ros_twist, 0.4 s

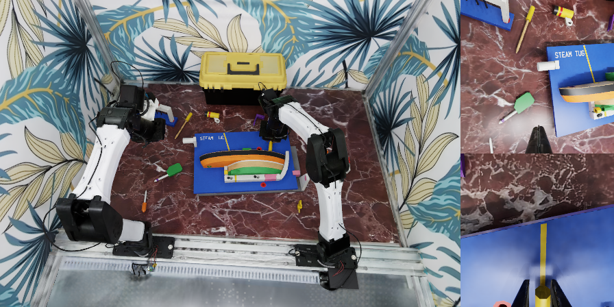R 423 -124 51, 11 -1 -99, -11 -99 -1, 19. L 312 258 224, 42 -23 -88, -2 -97 24, 0. Camera -179 10 979, 50 2 -87, 5 -100 1

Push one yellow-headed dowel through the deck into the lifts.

right_twist: {linear: {x: -0.001, y: 0.002, z: 0.000}, angular: {x: 0.00, y: 0.01, z: 0.01}}
right_gripper: {position: 0.018}
left_twist: {linear: {x: 0.000, y: 0.000, z: 0.000}, angular: {x: 0.00, y: 0.00, z: 0.00}}
left_gripper: {position: 0.000}
